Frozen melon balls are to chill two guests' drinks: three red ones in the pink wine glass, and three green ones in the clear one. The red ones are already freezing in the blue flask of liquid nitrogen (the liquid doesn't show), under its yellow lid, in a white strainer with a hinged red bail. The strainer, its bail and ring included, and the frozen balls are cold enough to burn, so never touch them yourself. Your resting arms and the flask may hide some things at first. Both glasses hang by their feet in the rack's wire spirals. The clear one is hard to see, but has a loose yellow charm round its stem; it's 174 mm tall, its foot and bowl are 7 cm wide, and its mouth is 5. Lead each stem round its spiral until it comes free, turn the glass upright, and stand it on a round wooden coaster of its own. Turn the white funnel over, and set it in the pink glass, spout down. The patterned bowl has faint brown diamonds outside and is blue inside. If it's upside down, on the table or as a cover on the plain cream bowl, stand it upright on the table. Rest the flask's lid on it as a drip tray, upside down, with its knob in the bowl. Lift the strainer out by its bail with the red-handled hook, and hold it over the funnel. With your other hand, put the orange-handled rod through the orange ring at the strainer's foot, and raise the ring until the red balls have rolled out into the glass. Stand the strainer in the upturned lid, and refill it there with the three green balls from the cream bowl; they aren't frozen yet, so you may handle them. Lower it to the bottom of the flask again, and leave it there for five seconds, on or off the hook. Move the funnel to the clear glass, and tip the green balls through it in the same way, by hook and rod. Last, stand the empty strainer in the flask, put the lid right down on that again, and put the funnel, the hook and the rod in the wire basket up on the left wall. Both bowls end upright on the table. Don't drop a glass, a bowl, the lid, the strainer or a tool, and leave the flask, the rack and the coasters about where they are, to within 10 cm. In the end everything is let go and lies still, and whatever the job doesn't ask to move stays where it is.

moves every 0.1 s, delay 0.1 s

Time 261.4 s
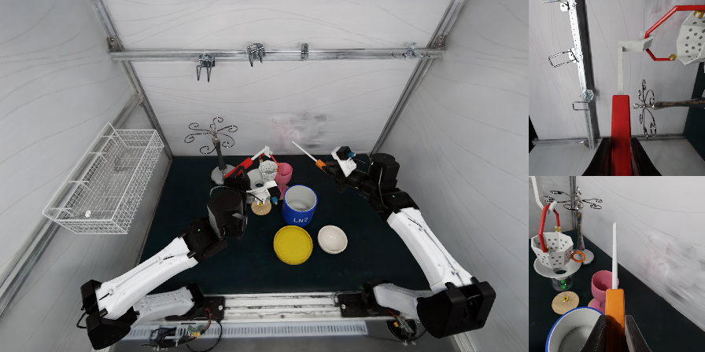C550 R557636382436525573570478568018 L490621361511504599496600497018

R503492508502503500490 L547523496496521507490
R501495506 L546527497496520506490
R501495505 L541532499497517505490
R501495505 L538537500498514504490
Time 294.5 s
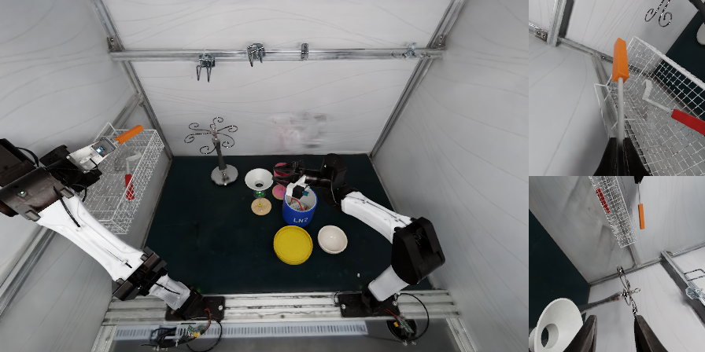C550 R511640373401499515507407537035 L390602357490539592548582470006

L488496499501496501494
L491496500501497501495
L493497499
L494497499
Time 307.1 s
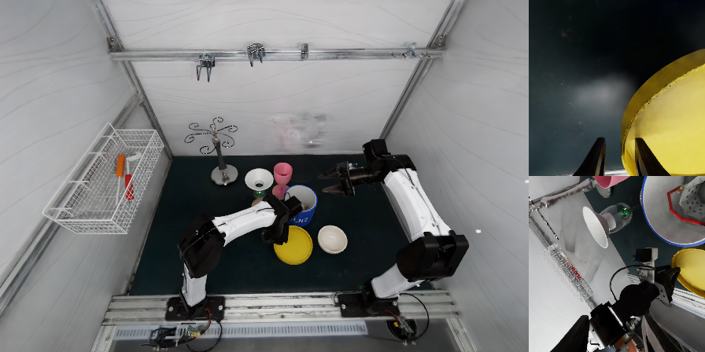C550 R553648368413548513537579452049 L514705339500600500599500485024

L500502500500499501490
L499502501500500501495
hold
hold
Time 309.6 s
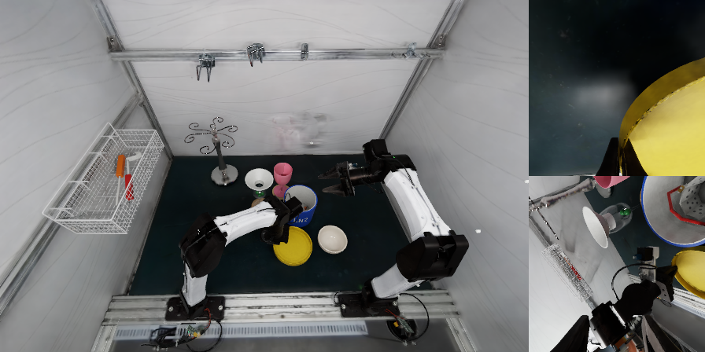C550 R553648368413548513537579452049 L514705339498600500599502485004

L502450501502500497497
L498445501510506498497
L495443502516512499497
L494453503524517500497
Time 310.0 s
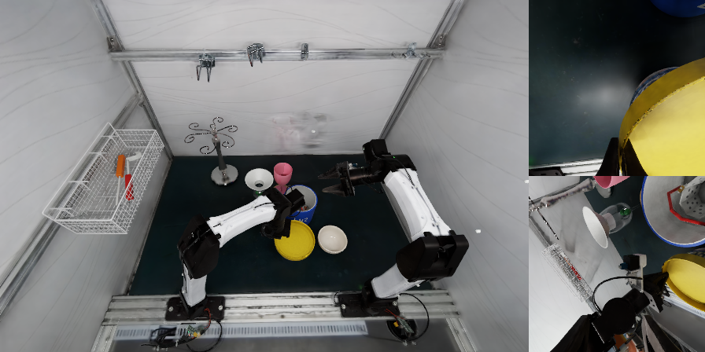C550 R553648368413548513537579452049 L514692340500600507598501482003

L496463507529520500497
L498478509523515500497
L500489510515509500497
L505493512509504499497
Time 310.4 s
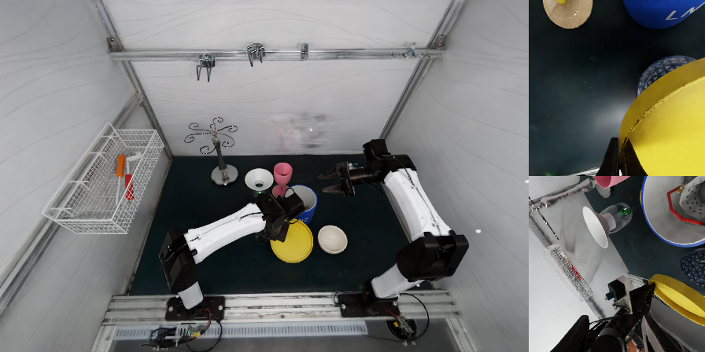C550 R553648368413548513537579452049 L511684339501596526594508467003

L506495509506502498497
L505495506504501498497
L505496505503501498497
L504496504502501498497
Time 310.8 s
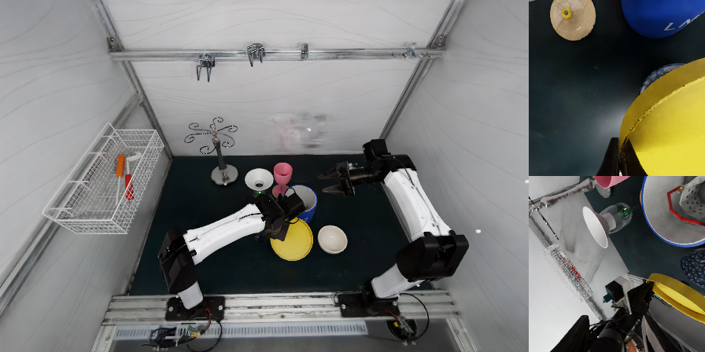C550 R553648368413548513537579452049 L512684341502596530593509466003

L504497502
L503497501
L502497501
L501498500
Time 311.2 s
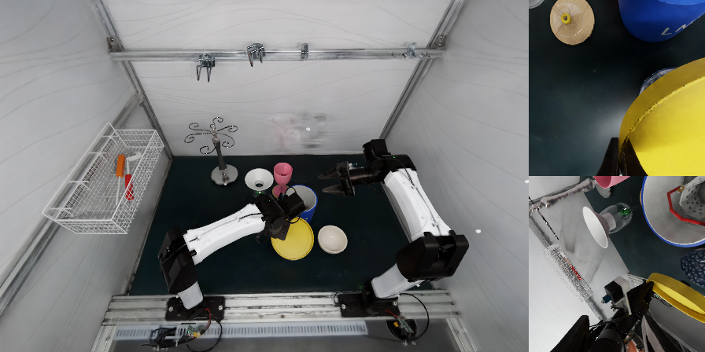C550 R553648368413548513537579452049 L513684342503595530593509465003

L501498500
L501498500
L501498500
L501498500
L501498500
L501498500
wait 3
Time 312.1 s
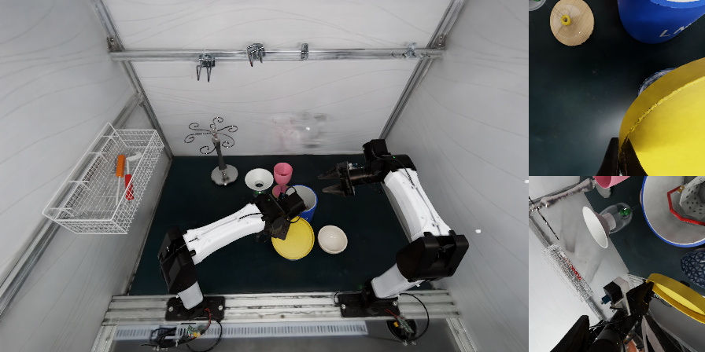C550 R553648368413548513537579452049 L513683342503595531593508465003

hold
L499492502510506500497
L498484505520512500497
R489500494500496500500 L497478508528517500497
R478500488500492500500 L496477512532518501497
R463500477499486500500 L499478518534519501497
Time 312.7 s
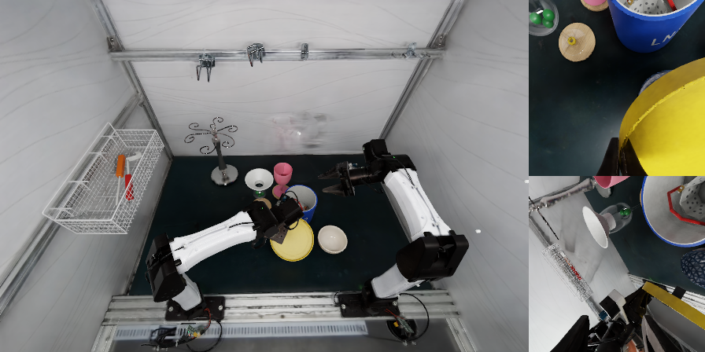C550 R552648367413548511538579452049 L512677341511587548588515454003

R452500469499481500500 L502479520535519501497
R456499469499482500500 L504477520536519501497
R465497473501485501500 L506473520536520499497
R481494485502492501500 L506468520537520498497
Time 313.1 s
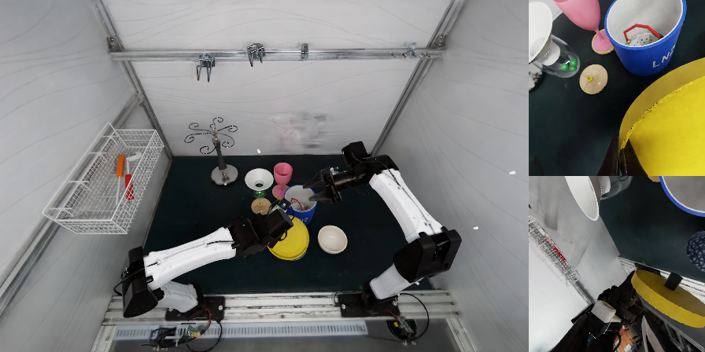C550 R537650357413549493547578458049 L510673344523569569576532443003

R491493493502496501500 L506465520538520498497
R497493498502499501500 L508462519539520497497
R498493499 L508460519539521497497
R498493499 L508459518539522496497
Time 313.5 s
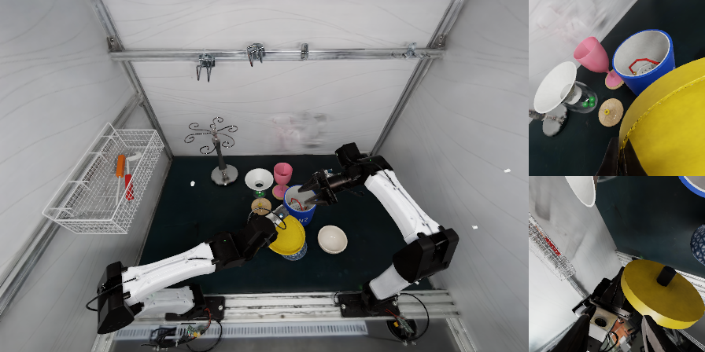C550 R536650356413549491548578460049 L509667347539544581563551442003

R498493499 L510457515539523496497
R498493499 L512454511540525495497
R498494499 L512452507540527495497
R499496499 L512451504541528495497
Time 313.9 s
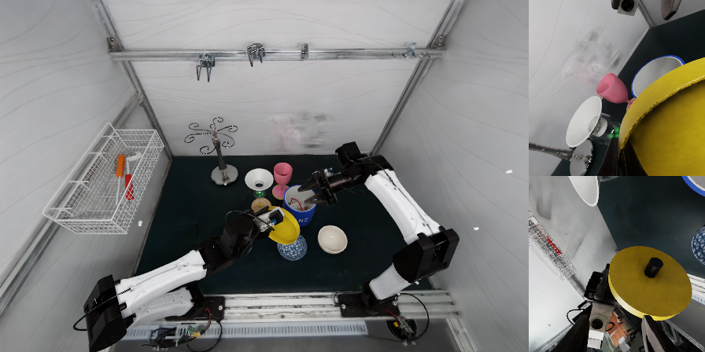C550 R535649356413548491548579461049 L508660353555519581552569449003

R499498499 L511451500542529495497
L511451496542530495497
L511455494542530497497
L510462491538527497497
